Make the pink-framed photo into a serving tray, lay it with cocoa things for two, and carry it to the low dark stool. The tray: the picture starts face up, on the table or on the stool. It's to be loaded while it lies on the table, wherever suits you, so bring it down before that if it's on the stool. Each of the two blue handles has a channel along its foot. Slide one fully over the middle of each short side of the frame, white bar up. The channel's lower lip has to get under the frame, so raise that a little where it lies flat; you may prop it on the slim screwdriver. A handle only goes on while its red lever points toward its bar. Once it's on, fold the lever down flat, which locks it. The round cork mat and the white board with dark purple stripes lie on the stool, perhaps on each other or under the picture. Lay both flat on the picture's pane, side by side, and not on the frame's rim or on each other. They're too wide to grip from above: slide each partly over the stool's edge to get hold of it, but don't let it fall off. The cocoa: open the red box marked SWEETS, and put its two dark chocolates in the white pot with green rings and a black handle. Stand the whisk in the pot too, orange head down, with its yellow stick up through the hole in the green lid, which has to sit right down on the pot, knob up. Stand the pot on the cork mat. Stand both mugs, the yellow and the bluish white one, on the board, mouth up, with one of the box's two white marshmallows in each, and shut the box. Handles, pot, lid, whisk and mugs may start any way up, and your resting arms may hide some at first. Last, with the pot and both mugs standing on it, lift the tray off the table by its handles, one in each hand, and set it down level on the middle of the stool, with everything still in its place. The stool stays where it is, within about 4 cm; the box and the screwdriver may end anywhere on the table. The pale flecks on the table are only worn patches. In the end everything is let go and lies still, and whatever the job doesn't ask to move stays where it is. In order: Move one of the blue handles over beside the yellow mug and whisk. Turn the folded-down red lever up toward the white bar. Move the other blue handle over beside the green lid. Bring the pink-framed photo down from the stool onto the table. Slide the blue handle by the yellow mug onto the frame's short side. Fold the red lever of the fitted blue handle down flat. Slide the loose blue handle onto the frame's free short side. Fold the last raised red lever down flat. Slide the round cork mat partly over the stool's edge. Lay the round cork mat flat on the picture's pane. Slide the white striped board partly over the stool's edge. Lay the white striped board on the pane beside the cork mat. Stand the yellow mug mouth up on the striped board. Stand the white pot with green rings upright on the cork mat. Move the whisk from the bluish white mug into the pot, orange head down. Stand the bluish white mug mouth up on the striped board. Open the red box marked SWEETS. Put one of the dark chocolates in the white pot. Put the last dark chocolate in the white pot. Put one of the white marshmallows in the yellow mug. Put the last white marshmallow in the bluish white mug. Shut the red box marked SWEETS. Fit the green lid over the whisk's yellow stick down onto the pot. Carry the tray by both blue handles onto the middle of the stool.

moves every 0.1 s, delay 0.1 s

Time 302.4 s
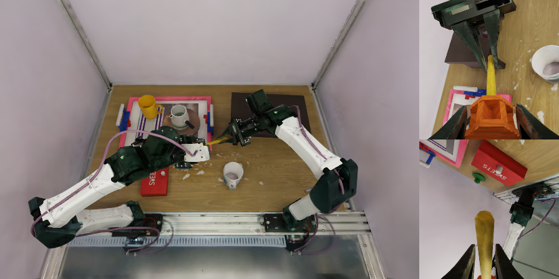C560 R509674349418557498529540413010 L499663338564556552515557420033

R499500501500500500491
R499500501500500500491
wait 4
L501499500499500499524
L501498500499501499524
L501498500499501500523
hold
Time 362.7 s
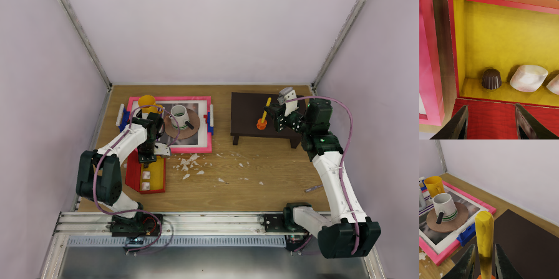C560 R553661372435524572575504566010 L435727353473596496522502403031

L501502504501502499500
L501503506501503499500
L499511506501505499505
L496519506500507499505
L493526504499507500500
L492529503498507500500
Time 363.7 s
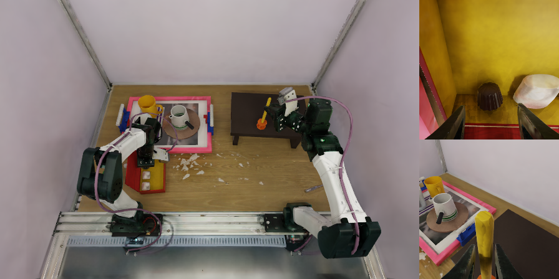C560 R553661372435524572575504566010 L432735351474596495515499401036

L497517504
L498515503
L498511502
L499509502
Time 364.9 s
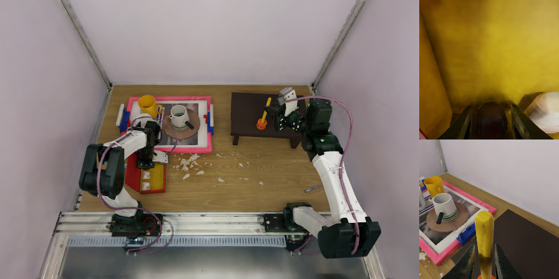C560 R553661372435524572575504566010 L431741352474596495514498401024

L500500501500500500490
L500500501500500500495
L500500501500500500495
L500500501500500500495
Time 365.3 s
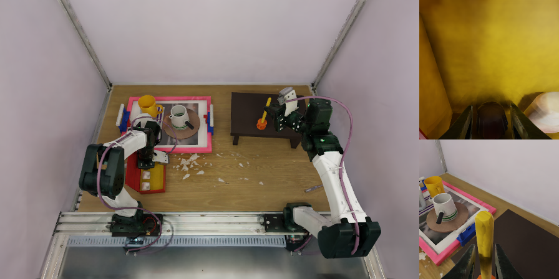C560 R553661372435524572575504566010 L431741352474596495514498401023

L500500501500500500505
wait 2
L500497498
L500495496498500501500
L501489496
L501483496
L502476496
L502470499
L503467499501499500500
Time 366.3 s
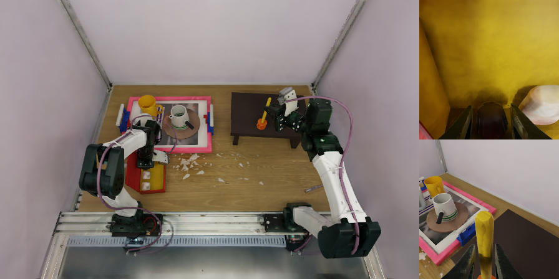C560 R553661372435524572575504566010 L431738351473596492514496401024

L504465499
L505463499504499499500
L506461500506499499500
L508455503510498497500
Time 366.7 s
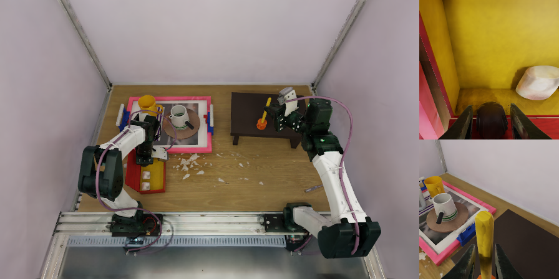C560 R553661372435524572575504566010 L431731353474596494514497401024

L510449506514498495500
L511438507521498492500
L513430507527497489500
L516421504531497485500
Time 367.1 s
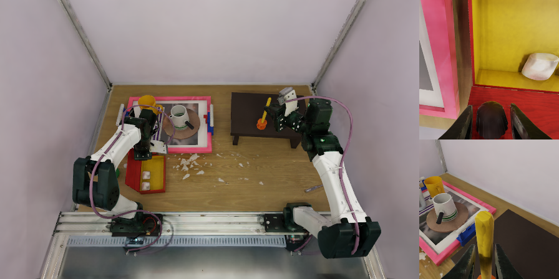C560 R553661372435524572575504566010 L433718356479597510515513402024

L519415504532497482500
L525413511530497478500
L530413517527497475500
L536417527522497472500
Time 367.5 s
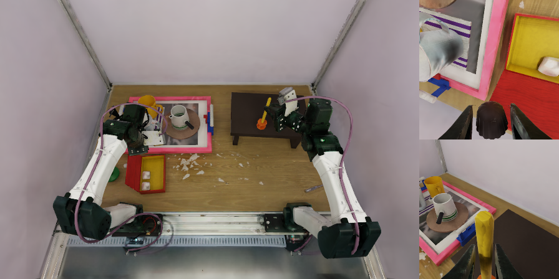C560 R553661372435524572575504566010 L438695360492593536520537409024

L540421533518498469500
L544427540513499467500
L546433545509500466500
L545448554504501468500
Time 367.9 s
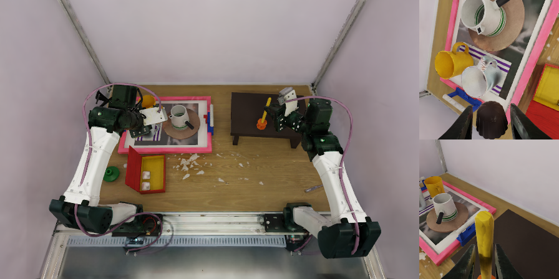C560 R553661372435524572575504566010 L449672372514584553531547417024

L544460559500501469500
L539490560494501475500
L534515558488500480500
L527538548485500486500
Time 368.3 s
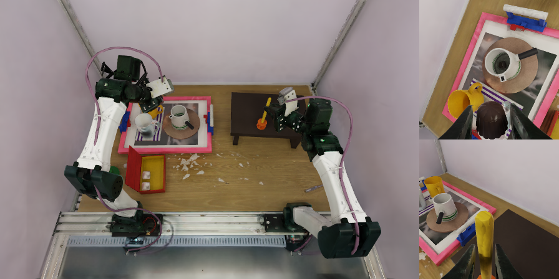C560 R553661372435524572575504566010 L460666392533580550541536416024

L521547543484499490500
L516553533484499493500
L514553529485499494500
L511548522487499495500
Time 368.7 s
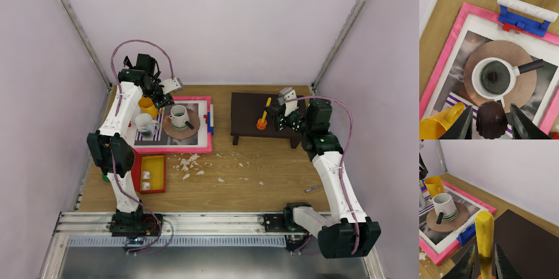C560 R553661372435524572575504566010 L465688405537587532543514411024

L510541517488498495500
L508522512494498496500
L507505508498498495500
L507490505501499495500
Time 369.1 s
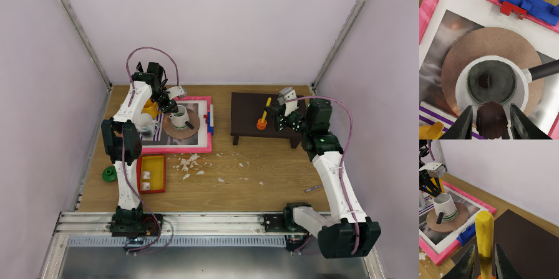C560 R553661372435524572575504566010 L466707409537591517543500410024

L507483504503499495500
L506483505503499495500
L506486503502499496500
L505486503502499496500
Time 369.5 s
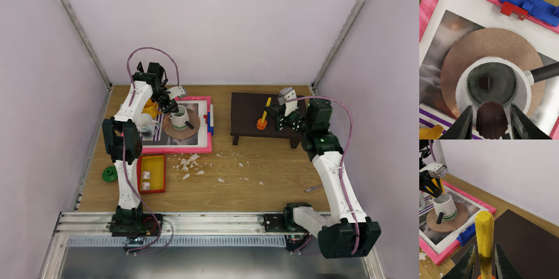C560 R553661372435524572575504566010 L467707410537591518543500410024

L505487502502499496500
L505488501502499496500
L503492500
L502493500
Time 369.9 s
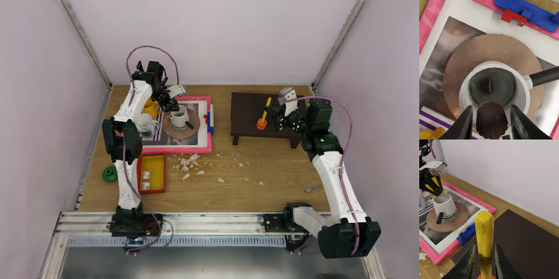C560 R553661372435524572575504566010 L468705410540590518544499410024

L501494500
L500494500
L499494500
L499495500
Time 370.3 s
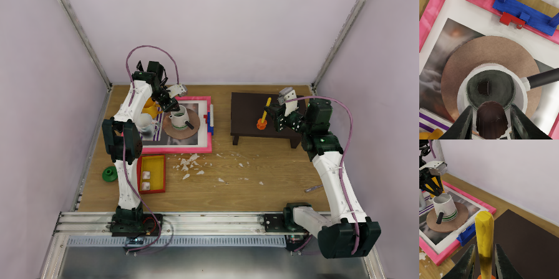C560 R553661372435524572575504566010 L468705410541589518544498410024

L499495500
L499495500
L499495500
L500497499
L500499499
L500502499
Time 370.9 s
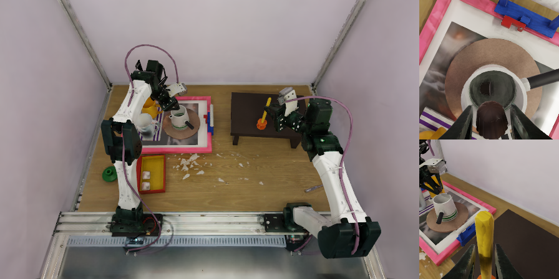C560 R553661372435524572575504566010 L468702411541589520544500410024

L500504499
L500505499
L500504499
L500504499
L500503500
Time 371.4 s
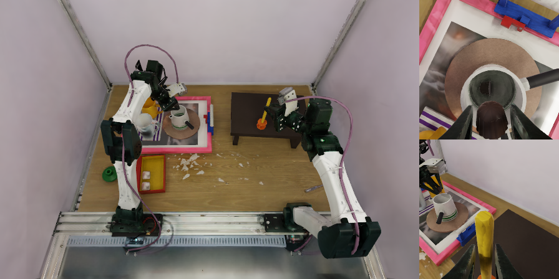C560 R553661372435524572575504566010 L468703410541589520544500410024

L500502500
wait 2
L501504504500500501490
L503506507502499500490
L506515509
L508524510
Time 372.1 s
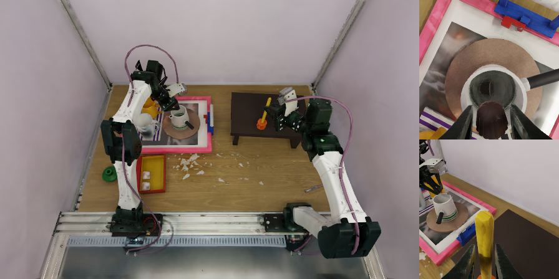C560 R553661372435524572575504566010 L468704411541589521544501410023

L510530508500499501490
L512531508499499501490
L513529507
L513530506
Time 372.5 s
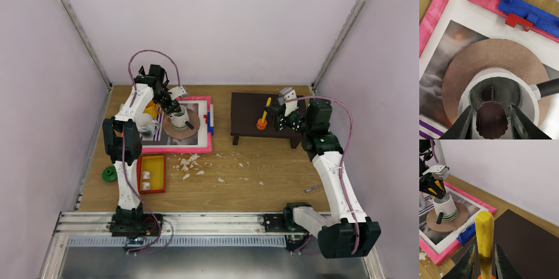C560 R553661372435524572575504566010 L470709412541588522545501411023

L509529504497500502490
L506527504497500502490
L504522503497500502490
L503519502497499502490
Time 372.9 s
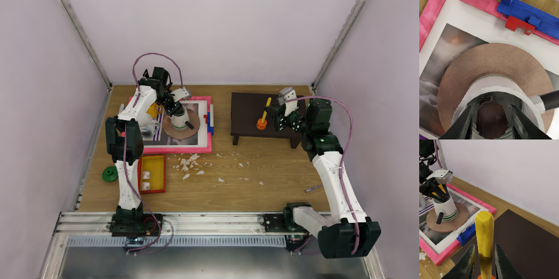C560 R553661372435524572575504566010 L472712413542588522544501410023

L503518501497499502514
L503518501497499502510
L503518500496500502507
L503516501497500502500
